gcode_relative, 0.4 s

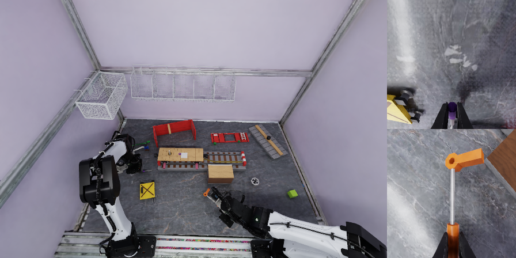R 156 -80 50, 42 36 -83, 77 -62 12, 13. L 336 345 30, 0 -19 -98, 98 18 -3, 10. Camera -51 50 859, 64 1 -77, 3 -100 1

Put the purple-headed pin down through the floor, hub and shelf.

T1 G91 G1 X0.0 Y0.0 Z0.0 A0.0 B0.0 C0.0 S0.0
T2 G91 G1 X0.7 Y0.3 Z0.7 A0.1 B-0.1 C0.0 S0.0
